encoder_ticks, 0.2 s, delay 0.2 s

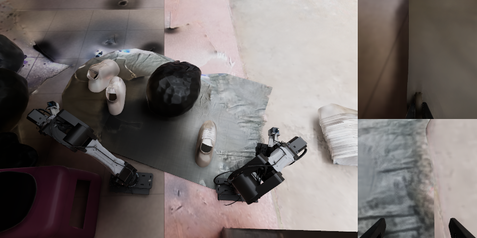R joints -53 64 29 -36 -21 -43, 179 -389 89, 48 -5 -88, -12 -99 -1, 75. L joints 65 117 74 -15 26 32, 272 650 71, 60 24 -76, 41 -91 3, 9. Camera -180 33 978, 49 1 -87, 7 -100 2
1441,2771,2380,1643,1811,1557,75,2784,3379,2886,1878,2343,2415,9

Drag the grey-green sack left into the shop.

1458,2846,2337,1778,1817,1577,75,2797,3377,2904,1907,2319,2416,0
